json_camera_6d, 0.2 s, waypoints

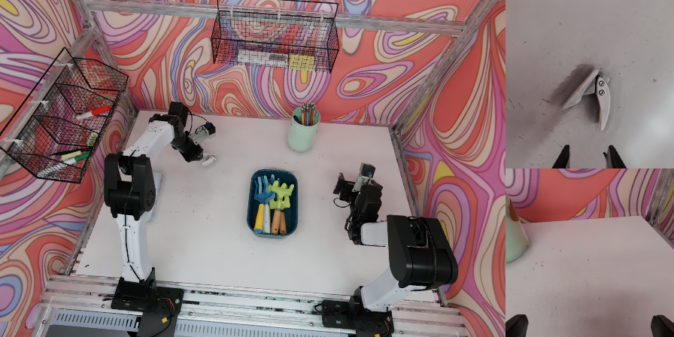R 353 34 947, 19 -62 77, 98 20 -8, 96. L -204 -50 1019, 26 32 91, 57 71 -41, 29. Camera 901, 2 -54 -84
{"right": {"position": [0.353, 0.034, 0.947], "rotation": [0.101, -0.763, -0.639, 0.977, 0.196, -0.080], "gripper": 0.096}, "left": {"position": [-0.204, -0.050, 1.019], "rotation": [0.779, -0.627, -0.001, 0.572, 0.711, -0.410], "gripper": 0.029}}

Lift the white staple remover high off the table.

{"right": {"position": [0.353, 0.034, 0.947], "rotation": [0.101, -0.763, -0.639, 0.977, 0.196, -0.080], "gripper": 0.096}, "left": {"position": [-0.198, -0.041, 1.020], "rotation": [0.787, -0.617, 0.001, 0.551, 0.702, -0.451], "gripper": 0.028}}
